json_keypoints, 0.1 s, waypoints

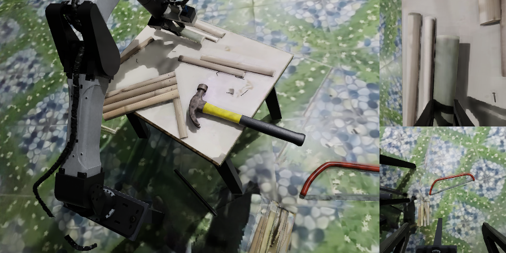R 278 -354 299, 46 0 -89, -1 -100 -1, 93. L 548 328 37, 21 -34 -92, -95 15 -28, 26. Camera 56 0 547, 33 30 -89, 36 -91 -17
{"right": {"points": [222.2, -354.8, 405.7, 278.3, -297.7, 299.8, 277.0, -410.8, 298.7]}, "left": {"points": [522.6, 369.0, 146.7, 525.9, 331.3, 30.5, 569.9, 324.3, 43.3]}}

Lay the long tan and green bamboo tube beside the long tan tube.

{"right": {"points": [222.1, -354.8, 405.8, 278.1, -297.6, 299.9, 276.9, -410.8, 298.7]}, "left": {"points": [523.0, 364.3, 157.4, 542.0, 322.1, 46.3, 560.7, 318.7, 52.6]}}
